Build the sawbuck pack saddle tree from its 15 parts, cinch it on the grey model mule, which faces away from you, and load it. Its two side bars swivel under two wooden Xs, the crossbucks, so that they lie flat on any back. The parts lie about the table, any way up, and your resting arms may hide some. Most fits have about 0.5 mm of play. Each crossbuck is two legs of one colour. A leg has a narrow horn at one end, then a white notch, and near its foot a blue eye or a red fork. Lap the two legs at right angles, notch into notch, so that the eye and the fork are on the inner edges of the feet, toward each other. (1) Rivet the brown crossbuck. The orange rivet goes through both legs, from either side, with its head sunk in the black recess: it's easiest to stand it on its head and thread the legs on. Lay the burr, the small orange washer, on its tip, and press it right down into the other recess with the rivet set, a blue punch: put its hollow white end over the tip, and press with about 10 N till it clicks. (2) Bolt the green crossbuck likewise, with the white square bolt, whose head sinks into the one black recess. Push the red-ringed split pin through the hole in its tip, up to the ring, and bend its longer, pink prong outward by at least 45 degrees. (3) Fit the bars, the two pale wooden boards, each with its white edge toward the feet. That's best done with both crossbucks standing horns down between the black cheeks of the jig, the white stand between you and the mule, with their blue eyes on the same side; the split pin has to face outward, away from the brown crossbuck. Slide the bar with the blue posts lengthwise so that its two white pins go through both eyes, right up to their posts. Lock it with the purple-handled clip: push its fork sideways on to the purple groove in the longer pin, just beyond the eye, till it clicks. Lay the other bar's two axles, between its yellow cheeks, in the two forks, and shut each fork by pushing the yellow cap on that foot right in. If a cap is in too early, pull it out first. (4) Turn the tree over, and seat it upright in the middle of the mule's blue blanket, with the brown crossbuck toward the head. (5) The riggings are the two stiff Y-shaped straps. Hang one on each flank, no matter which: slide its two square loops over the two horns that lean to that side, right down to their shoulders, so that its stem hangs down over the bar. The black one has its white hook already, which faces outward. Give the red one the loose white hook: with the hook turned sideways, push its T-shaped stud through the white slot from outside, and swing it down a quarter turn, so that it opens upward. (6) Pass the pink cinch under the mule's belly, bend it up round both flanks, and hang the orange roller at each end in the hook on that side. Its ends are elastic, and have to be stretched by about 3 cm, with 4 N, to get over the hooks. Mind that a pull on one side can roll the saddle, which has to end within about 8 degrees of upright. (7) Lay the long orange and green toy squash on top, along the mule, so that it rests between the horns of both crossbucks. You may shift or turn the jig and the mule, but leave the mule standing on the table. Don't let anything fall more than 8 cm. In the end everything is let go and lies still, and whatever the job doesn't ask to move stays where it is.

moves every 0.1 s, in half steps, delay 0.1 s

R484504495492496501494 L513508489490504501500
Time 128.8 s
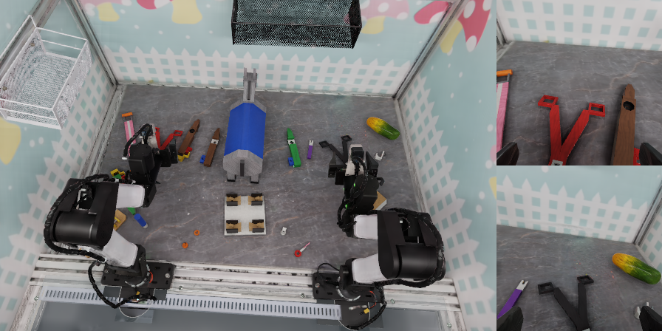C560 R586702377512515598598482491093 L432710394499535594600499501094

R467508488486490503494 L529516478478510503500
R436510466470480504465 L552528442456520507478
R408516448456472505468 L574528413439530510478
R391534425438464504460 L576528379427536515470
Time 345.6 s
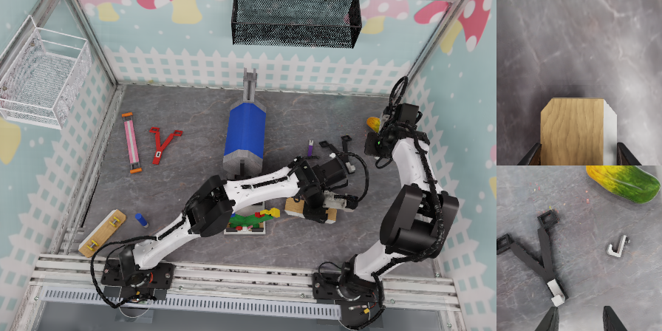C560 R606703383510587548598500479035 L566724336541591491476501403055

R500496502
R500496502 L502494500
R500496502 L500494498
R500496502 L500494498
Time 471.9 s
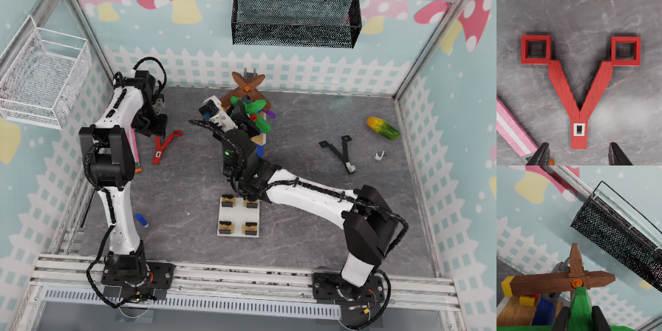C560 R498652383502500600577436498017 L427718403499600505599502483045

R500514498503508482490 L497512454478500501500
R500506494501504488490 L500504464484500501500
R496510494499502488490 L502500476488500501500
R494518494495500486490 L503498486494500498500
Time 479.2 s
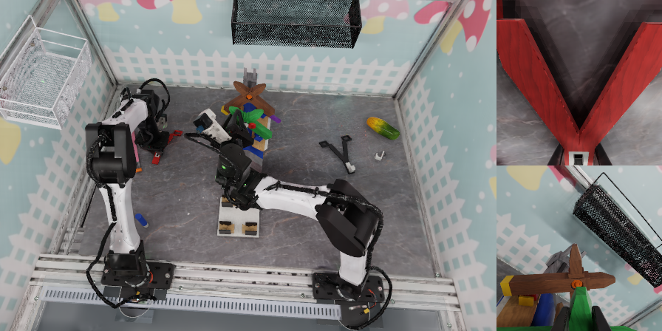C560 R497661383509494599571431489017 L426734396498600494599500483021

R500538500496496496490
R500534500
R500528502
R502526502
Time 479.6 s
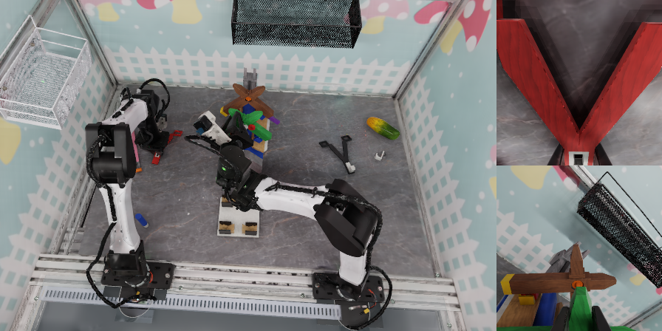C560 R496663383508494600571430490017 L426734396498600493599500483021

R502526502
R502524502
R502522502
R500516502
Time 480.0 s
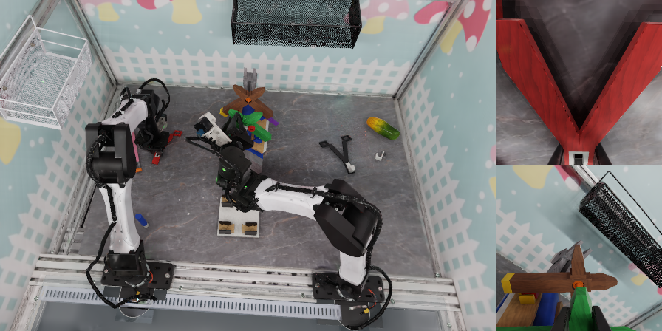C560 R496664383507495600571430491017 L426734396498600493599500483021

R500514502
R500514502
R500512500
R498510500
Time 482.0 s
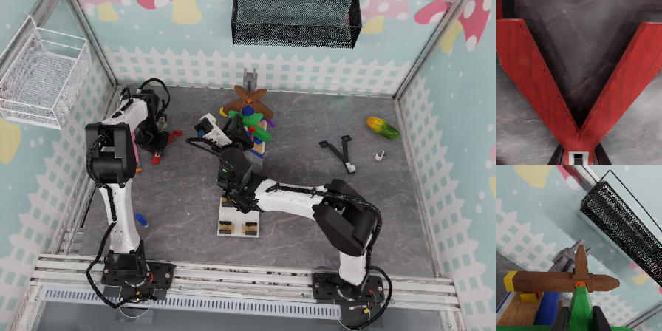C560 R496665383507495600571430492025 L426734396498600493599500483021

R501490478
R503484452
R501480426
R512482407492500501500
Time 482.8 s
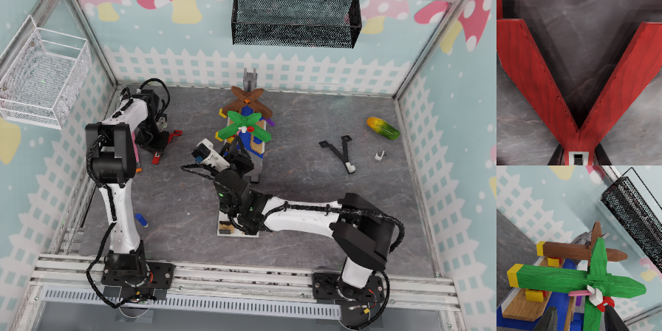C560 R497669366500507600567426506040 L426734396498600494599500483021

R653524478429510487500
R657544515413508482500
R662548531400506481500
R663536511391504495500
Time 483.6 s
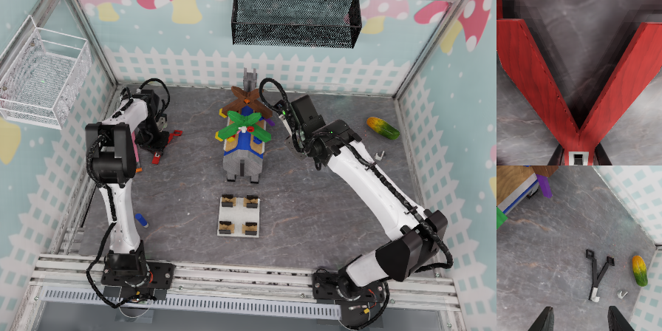C560 R550676372512584553576458549043 L426734396498600494599500483021

R592584520433514513500
R591586538449516511500
R596580550459518511500
R605574545467518512500
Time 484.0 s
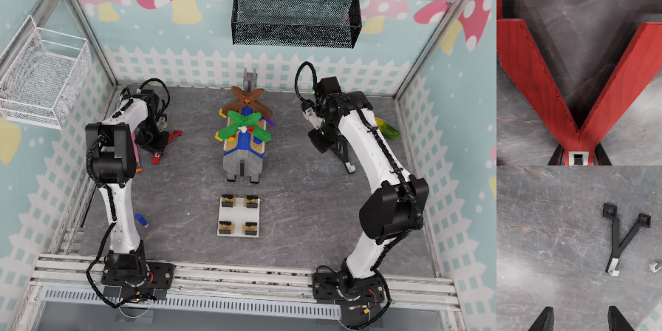C560 R565692377512597522586479547043 L426734396498600494599500483021

R609570543471520512500
R608572529473518514500
R606576521475518514500
R581572509481510513500
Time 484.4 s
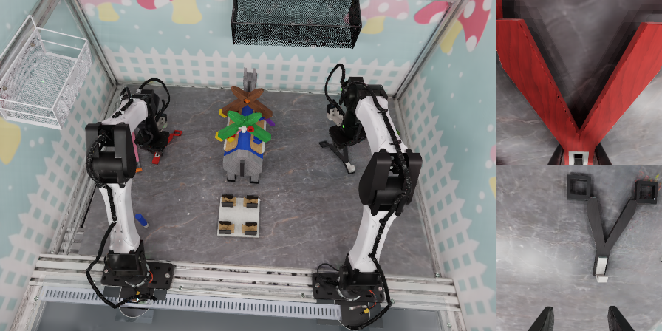C560 R585708385507600502594493533043 L426734396498600494599500483021

R557566506487504511500
R524542504494496506500
R506526506500492504500
R496508504504490502500
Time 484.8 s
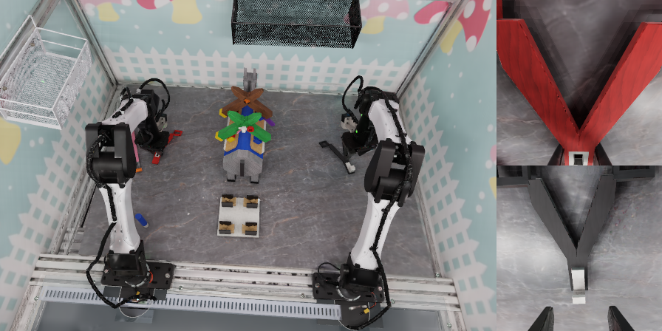C560 R595721385501600492597501524043 L426734396498600494599500483021

R498500502504490500500
R500492504504490500500
R500488504504490500500
R500486502502490500500
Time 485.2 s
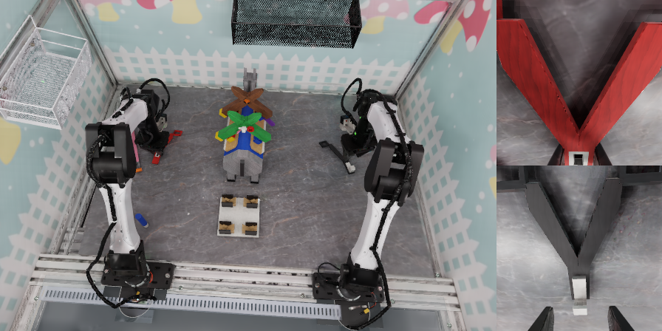C560 R595723385501600492597501524043 L426734396498600494599500483021

R500486500502490498500
R500486500502490498500
R500486502502494498500
R500486502
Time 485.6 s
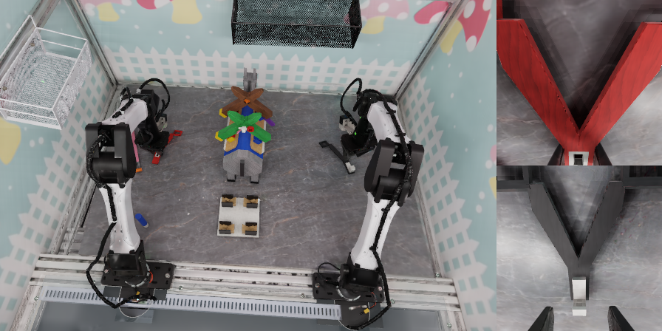C560 R595723386501600493596501528043 L426734396498600494599500483021

R500486504
R500486502
R500488502
R500490500
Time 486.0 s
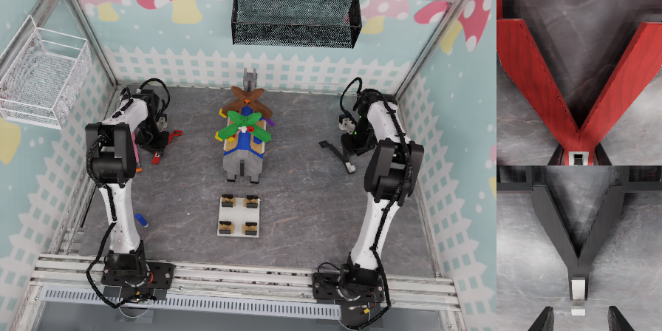C560 R595722386501600493596501529043 L426734396498600494599500483021

R502492500
R502492500
R502494498
R500494500
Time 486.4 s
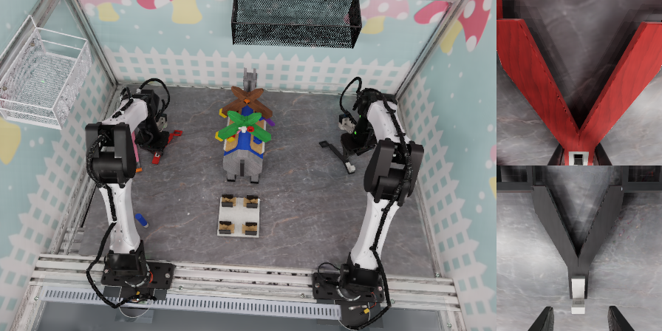C560 R595722386502600493596500529043 L426734396498600494599500483021

hold
hold
hold
hold
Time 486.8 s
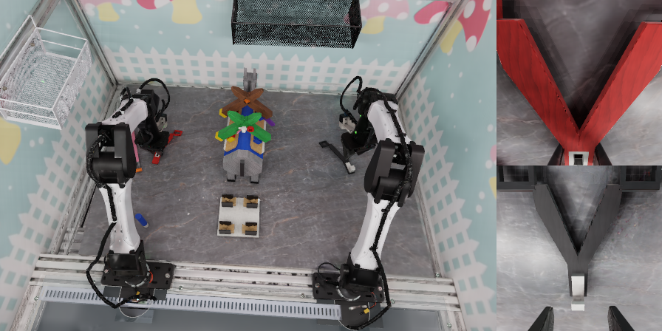C560 R595721386502600494596500529043 L426734396498600494599500483021

R498512500
R498522498
R496538498
R496550496500502502500
R496550500
R496544504
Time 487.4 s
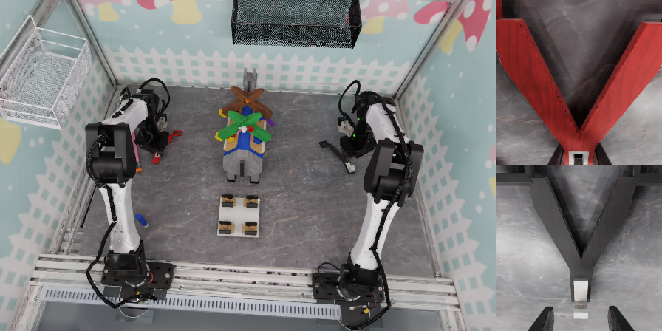C560 R594725385502600492596501529043 L426734396498600494599500483021

R497540508
R496538506
R496538504
R496538500
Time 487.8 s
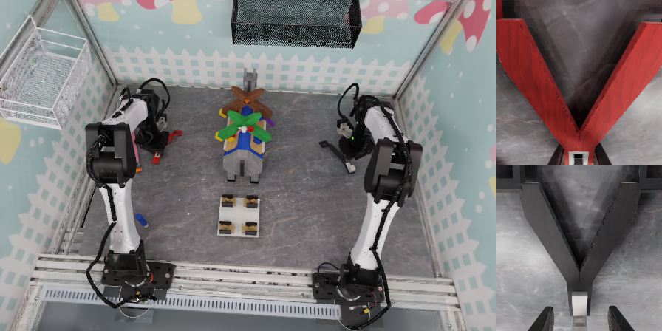C560 R594728385502600494596500529043 L426734396498600494599500483021

R496538498
R496544496
R496542496
R496536496
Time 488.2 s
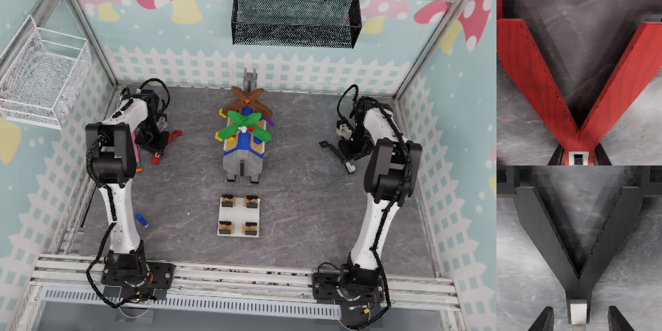C560 R595730386502600495596499529043 L426734396498600494599500483021

R496534496
R496534494494502502500
R495534492494502502500
R495534492494502502500
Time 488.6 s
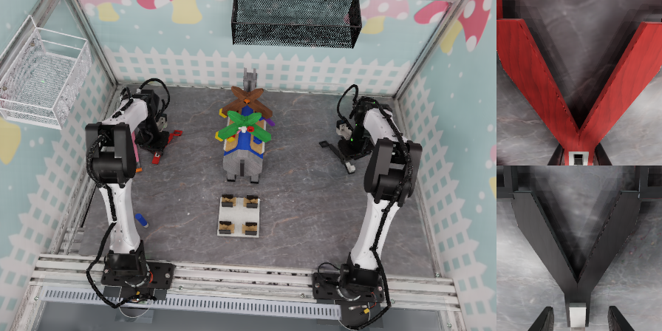C560 R595730386502600496596499529043 L426734396498600494599500483021

R495532492494502502500
R496526494494502502500
R496518498
R496508498
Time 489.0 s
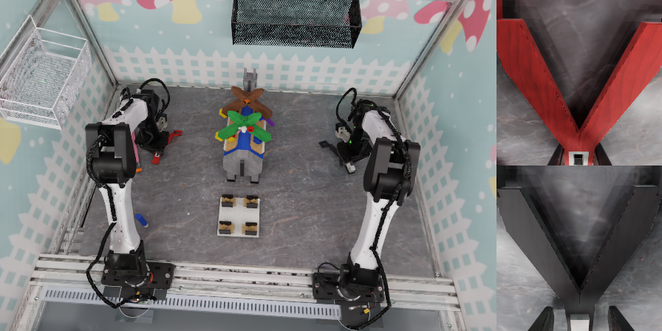C560 R594734385502600494596500528043 L426734396498600494599500483021

hold
hold
hold
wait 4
R498498500500498502460
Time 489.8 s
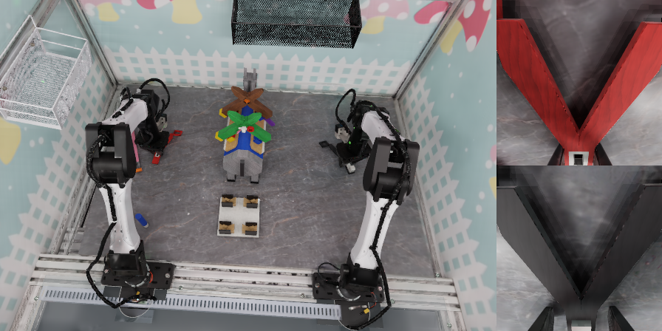C560 R594734385502600493596500528043 L426734396498600494599500483021

R498498502500498502460
R500498500500498500477
R502498500500500500480
R504498500500500498480
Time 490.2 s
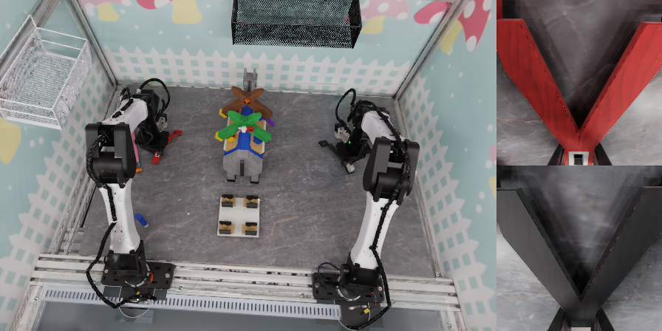C560 R594734386500600494596501528021 L426734396498600494599500483021

R504498500500498498480
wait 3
R502484500 L500486500
R502470500 L500472500
R486434505507492510490 L512438501503508492490
R470406508513484519490 L524412502505516482490
R435376514527464540490 L548384503513538461490
R405348520542446559490 L573364505522556444490
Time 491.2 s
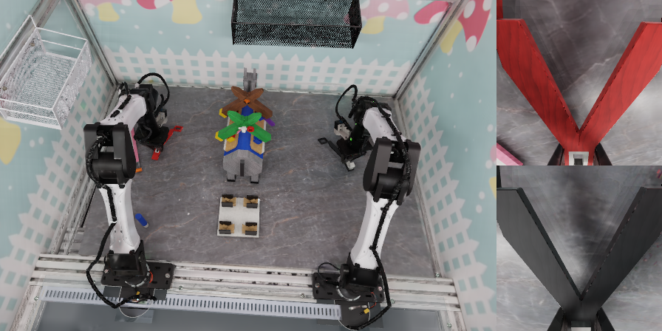C560 R591727387494600496594507534021 L428725399504600497597495477021

R385328522557434570490 L590352502533572432490
R375320518565426576490 L594348500541580425490
R369326513569424574490 L594344492551582426490
R364332511571424571490 L594338490559582426490
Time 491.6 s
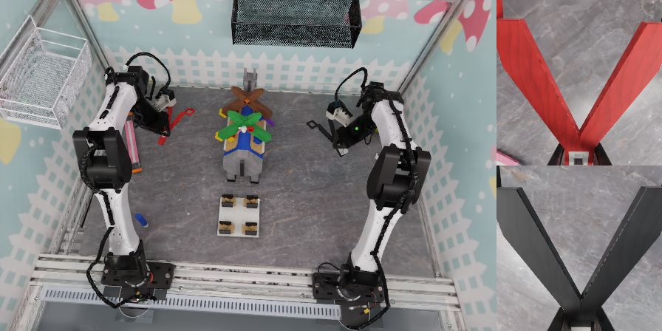C560 R577708390465593512576521561021 L439707401531595507582476448021

R348348510567424566490 L605348485563586430490
R330360507564424562490 L615356486568588431490
R320374500560426556490 L637388483566594435490
R323390492554430555490 L655412480564598440490
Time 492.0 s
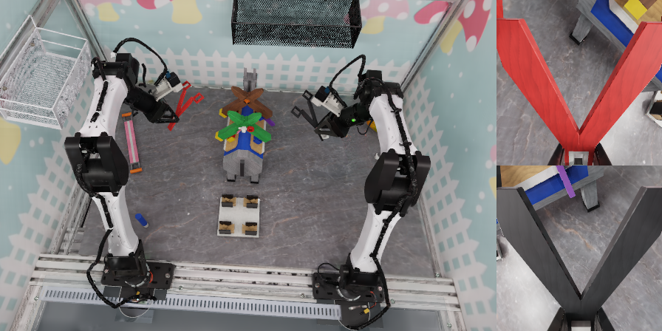C560 R556690392435574517542516589021 L452687401562577513548476415021

R355420494543446545490 L659446477554592444490
R386446498533458540490 L647478478543580451490
R428476505520476529490 L597500481526554462490
R457490509513488521490 L561500488516532471490
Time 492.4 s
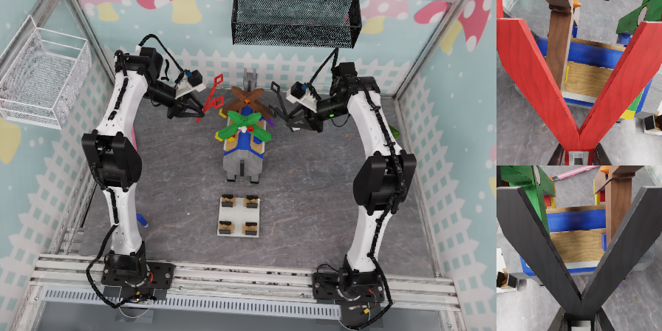C560 R533680390420559509513503599021 L474679398580560499502495400021

R477490510509494515490 L532494494510516477490
R486490507507496514490 L516492499505510482490
R488486505505498512490 L512496499501506484490
R490486503505498512490 L510496499501504486490
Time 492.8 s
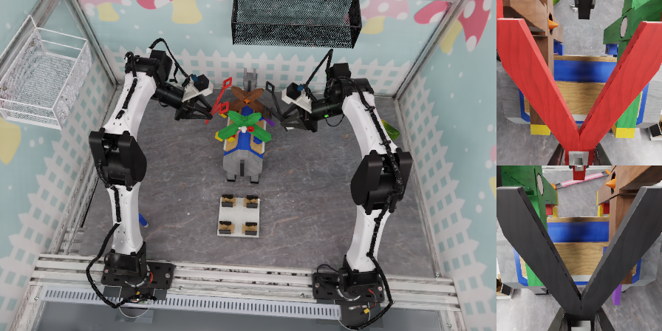C560 R530681391417556509510500599021 L479679397583556495493502400021

R490488501503498510490 L510496499499504488490
R490488499501498510490 L510498497497504488490
R492486499501498508490 L508498497497504490490
R494490498500498506490 L506502500497502492490
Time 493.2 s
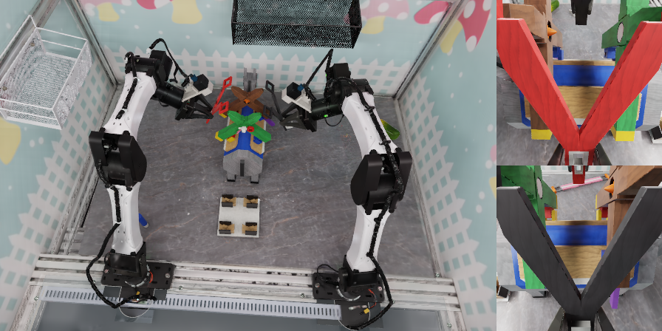C560 R530680392416554509509499600021 L479678397584554495492503400021

R496494498 L504504500
R498496498 L502504500
L500506500
L500508500
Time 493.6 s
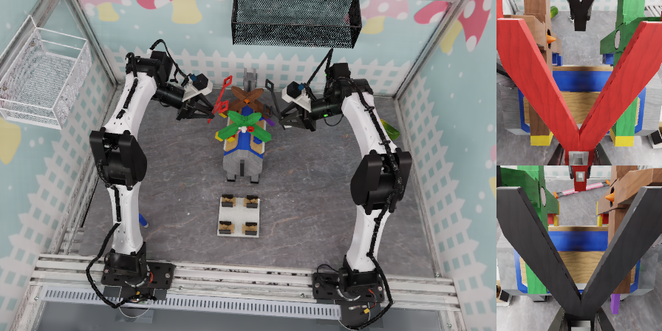C560 R529679391415552508509499600021 L480677397586551494491503400021

L500506500
hold
hold
hold
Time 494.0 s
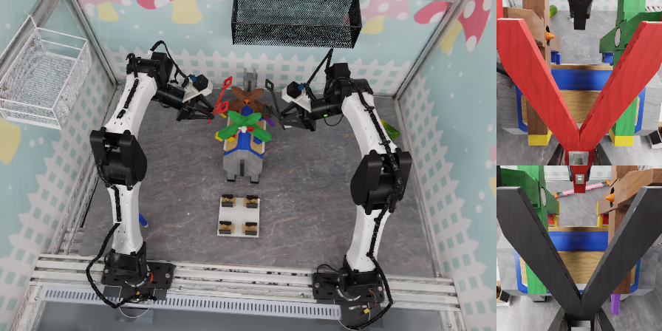C560 R529679391415552508509499600021 L480678396586551493491502400021

R496504500 L502504500
R492508499 L504506498
R488510499 L504508498
R488510499 L504502498
R488506503 L506496496504500502490
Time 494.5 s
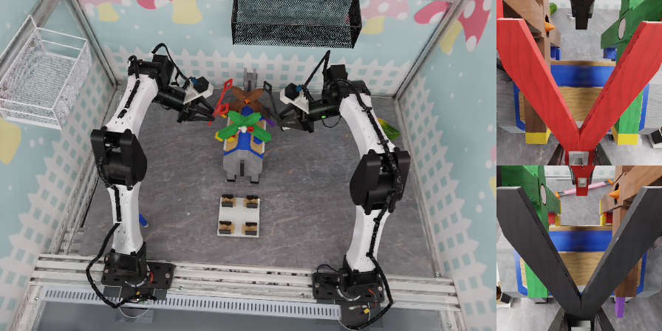C560 R527681391415552507508501600021 L480681397586551493491501400021

R488504503 L508494493
R492498503 L508488493
R498492502 L506484494
R502488504506502500490 L504482494
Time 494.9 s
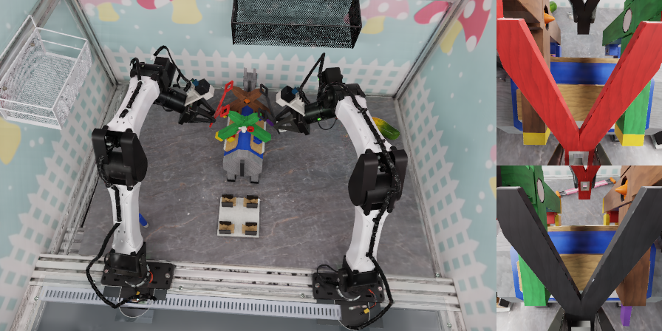C560 R525684391414551506508502600021 L481683397586550493491501400021

R504488502 L501482492
R504488502 L501482490
R504488502 L501482490
R504488500 L501482490
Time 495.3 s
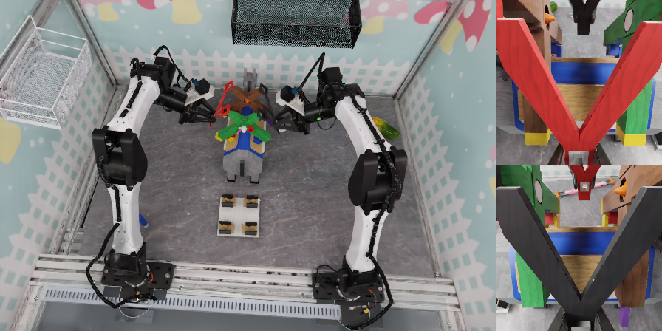C560 R525683391414551506508501600021 L481683397586550493491501400021

R504490500 L501482492
R504494500 L498486496
R504498502 L496494500
R504504502 L496500502
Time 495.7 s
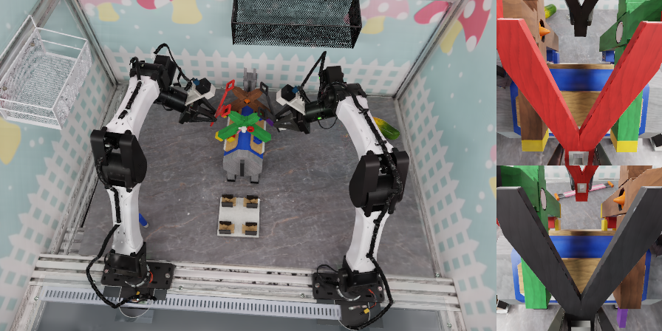C560 R525681391414551508508499600021 L482681396586551493491502400021

R502506502 L496502502
R502506502 L496502502
R502504502
R502504502
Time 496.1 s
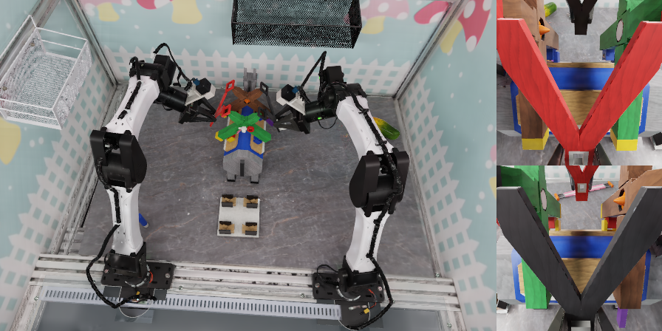C560 R525682391414551508508499600021 L482681396585552493491502400021

R500504502
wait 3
R496506502 L504504502
R492510503 L508506501
R488514503 L512510501
R486518503 L514514501
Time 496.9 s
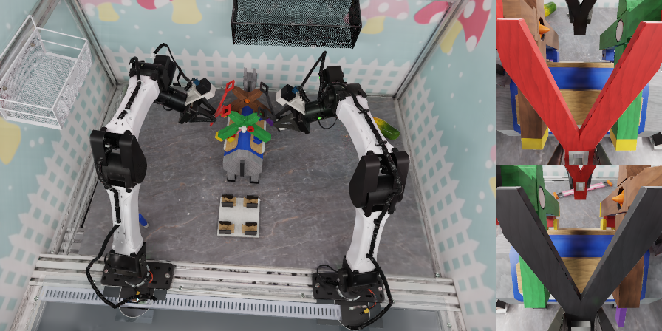C560 R525682391415551508509499600021 L482681396585552494491502400021

R484516501 L516516499
R482514501 L516512499
R482514501 L516508501
R484514501 L514506501
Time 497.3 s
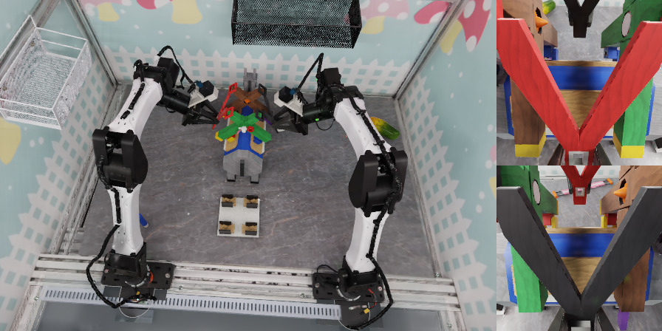C560 R524684391415552508509499600021 L483684396585552493491501400021

R482514501 L514508499
R482514501 L516510499
R482512501 L514510499502502500490
R482514501 L514512499
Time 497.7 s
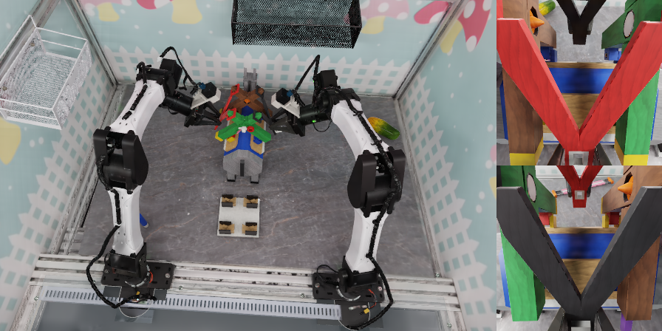C560 R522686392415551508509499600021 L485685395585551493491501400021

R482516501 L516514501
R484516501 L514516501
R484514503 L518520499
R482514503 L518520499
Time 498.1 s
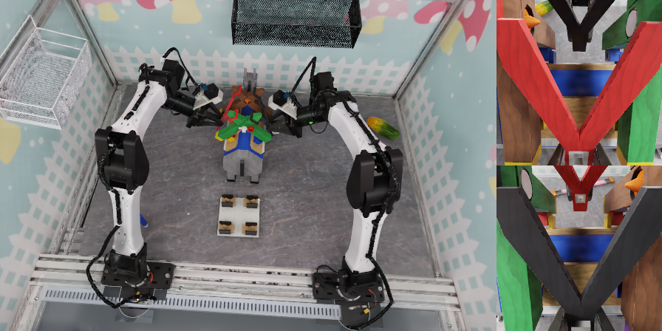C560 R520688392415551508509499600021 L487686395585551492490501400021

R482514503 L516516501
R482518501 L514514501
R480518501498498500490 L514512501
R484516501 L512510501
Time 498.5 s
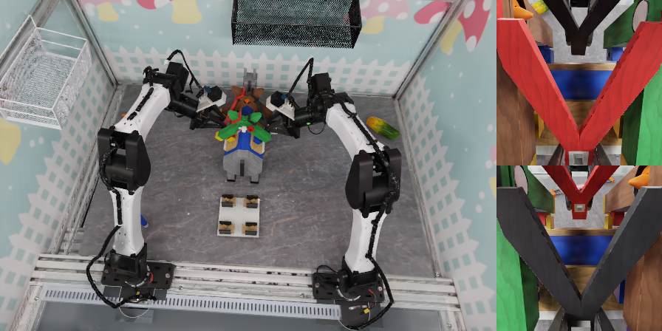C560 R519689392415552508509499600021 L489688395585552492490501401021

R488512503 L508506499
R488512503 L504504500
R488512501 L504504500
R488512503 L504502500
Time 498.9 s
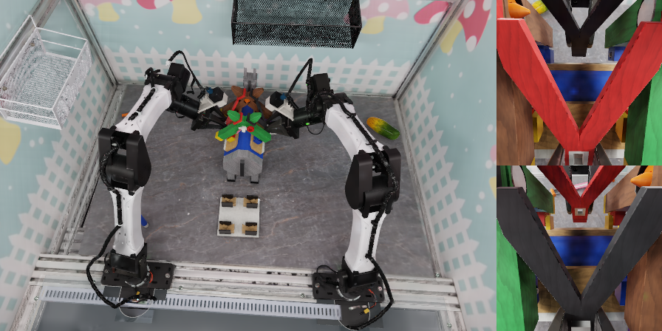C560 R519689392415552508509499600021 L489689395585551492490501401021

R488512501 L504502500
R488512501 L504502500
R490510501 L504502500
R494506500 L504502500
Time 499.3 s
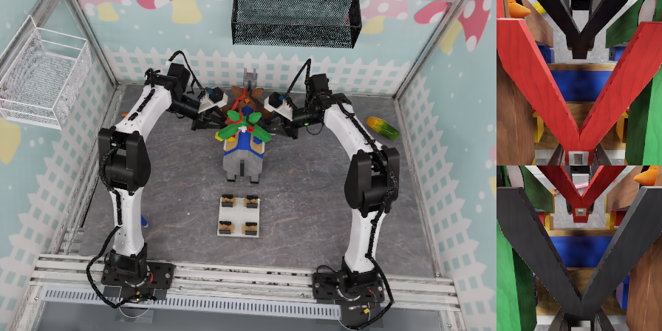C560 R518690392415552508509500600021 L489689395585551493490502400021

R496506500 L504502498
R496506500 L504502498
R496504500
R498504500
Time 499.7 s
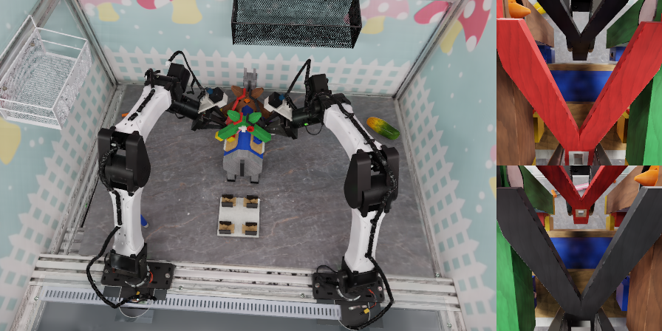C560 R518690392414551508509500600021 L490689395586551493491502400021

R498504500
hold
hold
R500500500 L500500500
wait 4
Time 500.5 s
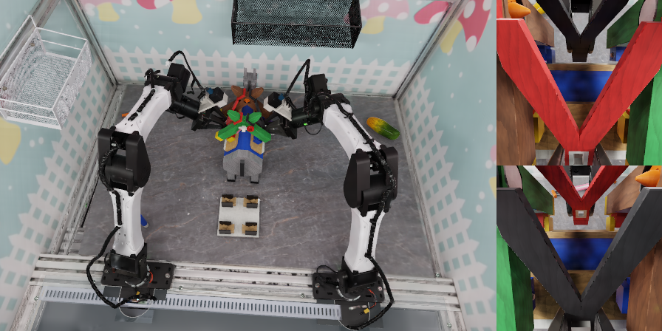C560 R517690392414551507508500600021 L490689395586551493491502400021

R502500500500500500514
R500500500500500500512
R510494499500500500510
R526482500 L494500504
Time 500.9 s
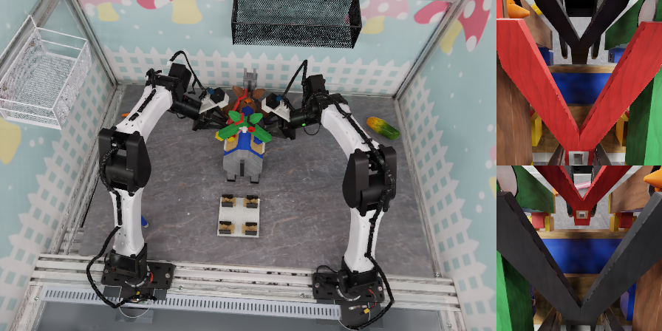C560 R516691392415552506507500600032 L490689395585552492490502401021

R554464500 L492500507
R572454497 L492502507
R596454502502504502500 L494502506
R604458503502506500500 L494502506
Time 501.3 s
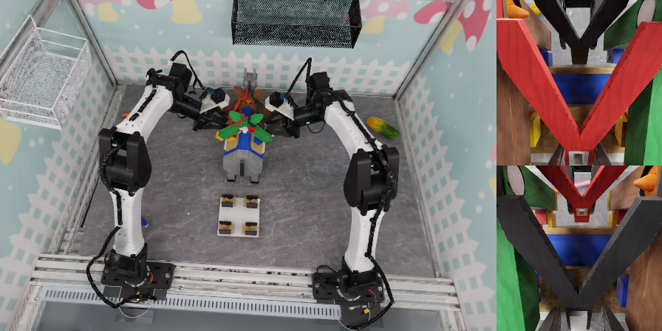C560 R521689392416553507508500600032 L491688395585552492490502401021

R617486512499510490518 L496502504
R626516526497516480518
R645548536492522470520
R659568539491526462510
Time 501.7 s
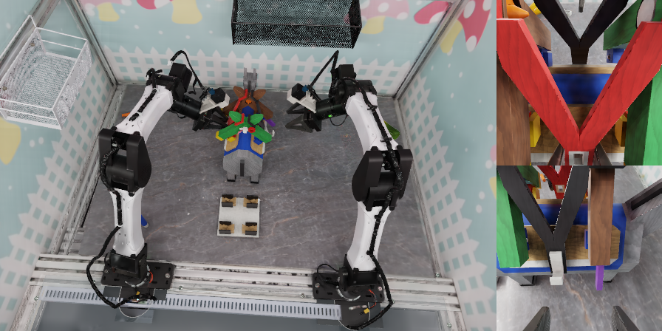C560 R538686397420559514514496599051 L491688395585552492489502401021

R669570533489526459505
R674568524489526455500
R677564512489524455500
R680562500487524455500
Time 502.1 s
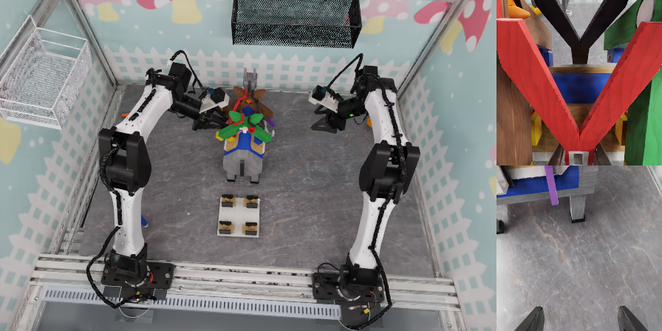C560 R562698404437575521527496596059 L490688395585552492490503401021

R684562488483522457500
R685560480481522457500
R684556466477520457500
R683554452475520458500
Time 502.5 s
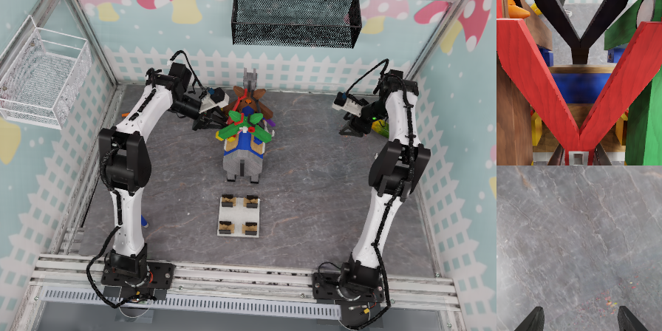C560 R589707406458588522538495592059 L490688395585552492489502401021

R678550440473518460500
R674548430471516462500
R644548434474512470500
R616550440476508476500
